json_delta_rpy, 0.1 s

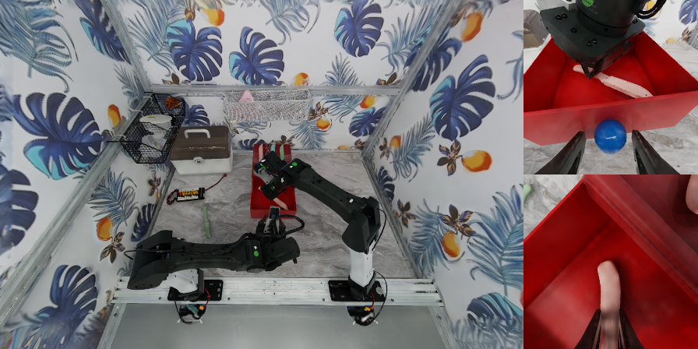R 333 28 178, 29 28 -91, 70 -72 0, 16. L 205 15 187, 93 -13 -35, -15 -99 -4, 49. Camera -127 56 862, 63 0 -77, 0 -100 0

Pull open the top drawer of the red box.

{"right": {"position": {"x": 0.3, "y": -0.2, "z": -3.9}, "rotation": {"roll": -0.1, "pitch": -0.2, "yaw": 0.0}, "grip": 0.00}, "left": {"grip": 0.54}}
